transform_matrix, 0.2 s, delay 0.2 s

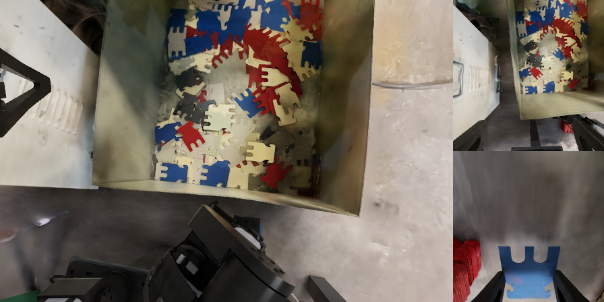R 108 -6 51, 0 -1 -100, 100 7 0, 53. L 278 259 591, 45 -2 -89, 0 -100 3, 92. Camera 207 4 803, 16 11 -98, 16 -98 -8
right matrix: -0.072 0.997 0.003 0.108 0.997 0.072 -0.011 -0.006 -0.011 0.002 -1.000 0.051; gripper: 0.053
left matrix: 0.894 0.000 0.448 0.278 0.012 -1.000 -0.025 0.259 0.448 0.028 -0.894 0.591; gripper: 0.092

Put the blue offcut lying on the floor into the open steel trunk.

right matrix: -0.068 0.998 0.007 0.097 0.998 0.068 -0.002 -0.026 -0.003 0.007 -1.000 0.194; gripper: 0.048
left matrix: 0.894 -0.001 0.449 0.278 0.012 -1.000 -0.025 0.258 0.448 0.028 -0.893 0.591
